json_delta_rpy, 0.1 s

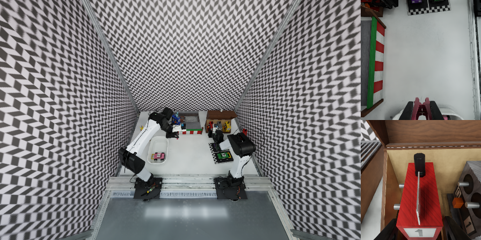R 451 -245 56, 94 2 -34, 1 -100 -1, 51. L 263 88 256, 0 -53 -85, -100 1 0, 18. Camera -112 59 896, 63 1 -77, 0 -100 -1

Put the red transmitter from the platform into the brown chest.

{"right": {"position": {"x": -8.9, "y": 0.4, "z": 4.9}}, "left": {"grip": 0.12}}
